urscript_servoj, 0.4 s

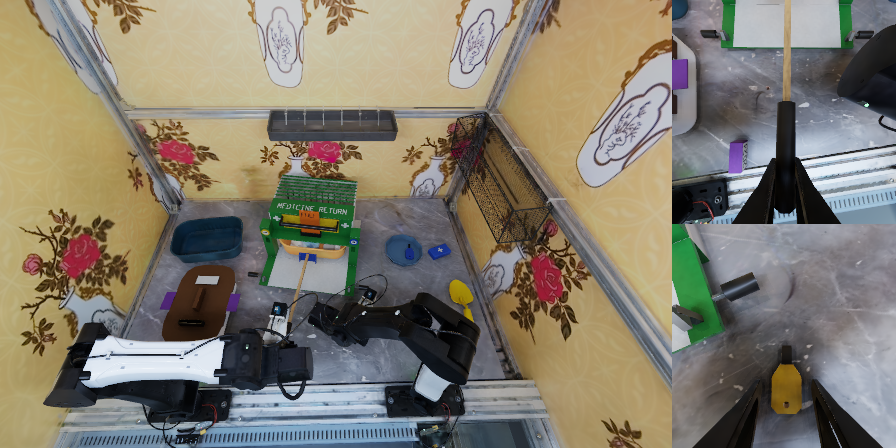R joints 57 94 43 -39 34 90, 211 -151 18, 48 -30 -82, -54 -84 -1, 51. L joints -86 78 62 -65 -30 -75, 99 59 150, 50 -9 -86, -16 -99 0, 18. Camera -130 -64 895, 64 -2 -77, -2 -100 1
servoj([1.0023, 1.6451, 0.7521, -0.6729, 0.5946, 1.5778]) # right
rq_move(114) # right
servoj([-1.5096, 1.3668, 1.0769, -1.1363, -0.5181, -1.3086]) # left
rq_move(206) # left

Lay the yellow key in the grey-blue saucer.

servoj([1.0013, 1.6511, 0.7521, -0.6707, 0.5947, 1.5778]) # right
rq_move(123) # right
rq_move(255) # left
